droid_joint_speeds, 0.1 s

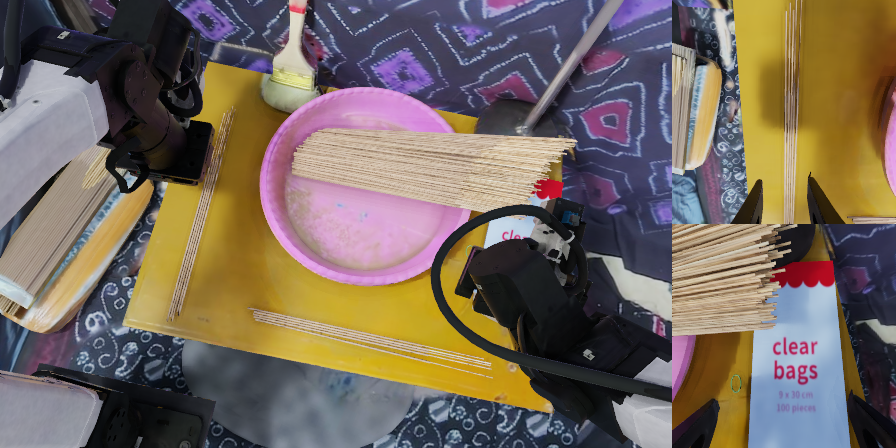R joints 48 89 40 -14 29 47, 279 -123 41, 63 -2 -77, -9 -99 -5, 91. L joints -3 93 67 -57 0 -5, 309 293 84, 12 0 -99, 3 -100 1, 30. Camera 85 60 675, 31 6 -95, 20 -98 0

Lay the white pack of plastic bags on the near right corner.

[0.01, 0.06, 0.00, 0.01, 0.02, 0.02, 0.00, 0.07, -0.11, 0.11, -0.20, 0.01, 0.07, 0.67]
